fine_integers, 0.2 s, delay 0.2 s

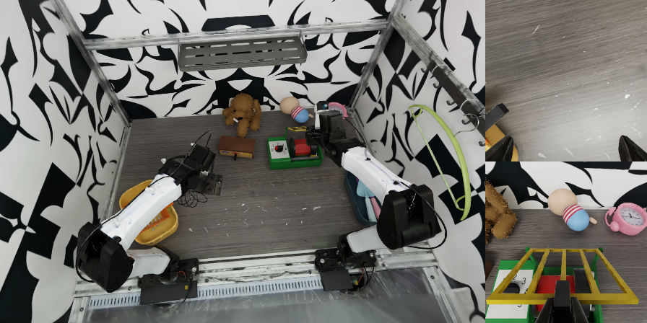R 418 -247 224, 82 0 -57, 0 -100 0, 12. L 250 163 171, 40 -9 -91, -22 -98 0, 85. Camera -181 50 940, 56 -3 -83, -8 -100 -2
41775,-24662,22350,-27806,-71,-14573,1204,24954,16307,17065,30059,-3366,6498,8521

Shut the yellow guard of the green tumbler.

38336,-24656,16895,-27411,-132,-15477,972,24960,16322,17070,30063,-3367,6501,8558
